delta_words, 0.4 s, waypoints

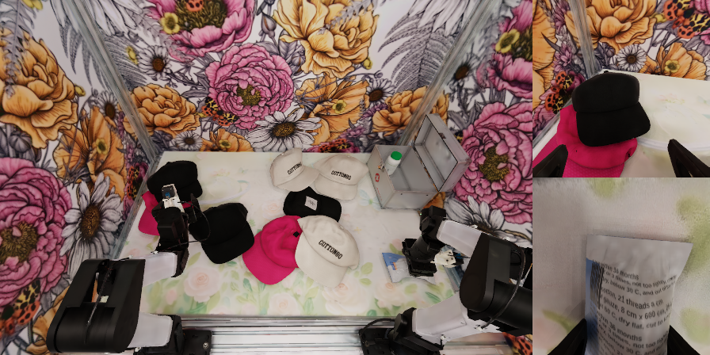R 482 777 277, 13 99 -3, -15 -1 -99, 62. L -295 648 445, -30 22 93, 95 2 30, 93. Camera 795, 0 76 64, 100 0 0

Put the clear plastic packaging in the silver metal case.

R right 10 up 107 away 39 tipaway 4 ccw 24 tipright 4 close 4 L right 0
